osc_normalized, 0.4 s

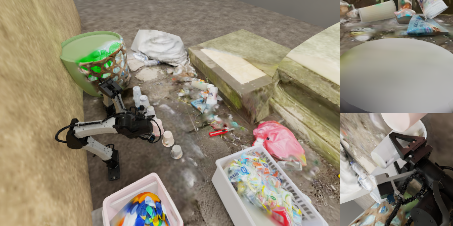R 233 -140 268, 29 70 -65, -71 -29 -64, 93. L 314 72 94, 95 31 -9, 31 -95 -1, 66. Camera 251 -718 1034, 17 62 -77, 96 -27 0

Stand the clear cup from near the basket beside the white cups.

[0.000, 0.000, 0.000, 0.000, 0.000, 0.000, -0.99, -0.003, 0.001, 0.003, -0.002, -0.011, -0.001, -0.36]
